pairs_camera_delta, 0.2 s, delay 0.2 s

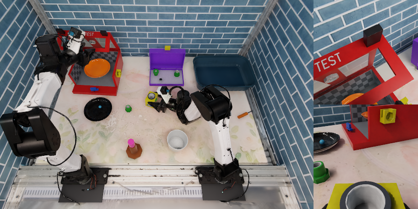R -23 -34 933, -92 -27 29, 38 -78 50, 64. L -309 -255 765, 40 -59 70, 85 52 -5, 50. Camera 833, 1 -51 -86

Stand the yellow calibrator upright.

R: position x=-3 y=+0 z=+2 rotation rx=+1.9 ry=-0.8 rz=+0.0 grip=-41 | L: position x=+11 y=-27 z=-13 rotation rx=+8.6 ry=-7.0 rz=+21.5 grip=+1
